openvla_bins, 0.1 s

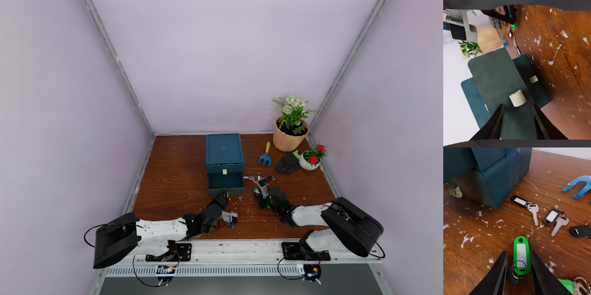R 199 248 891, -39 -18 90, 88 -37 30, 30. L 6 237 792, 41 -41 81, -46 68 57, 45. Camera 867, -1 -65 -76

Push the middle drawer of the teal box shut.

128 129 129 128 128 128 76 127 118 137 127 128 128 130
